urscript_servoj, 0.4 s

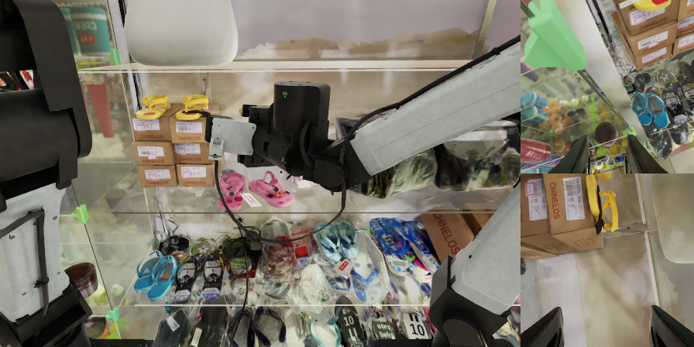R joints 58 76 39 38 30 -82, 287 33 196, 88 48 0, 6 -13 99, 56. L joints 60 64 93 -87 45 69, 198 380 284, 80 -2 -60, -24 -93 -28, 25. Camera -250 -3 336, 91 1 -41, 0 -100 -1
servoj([1.0086, 1.3288, 0.6792, 0.6546, 0.5168, -1.4285]) # right
rq_move(111) # right
servoj([1.0507, 1.1221, 1.6240, -1.5178, 0.7833, 1.2099]) # left
rq_move(191) # left

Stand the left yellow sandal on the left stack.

servoj([0.9549, 1.1950, 0.5695, 0.6202, 0.4365, -1.4083]) # right
rq_move(109) # right
rq_move(193) # left
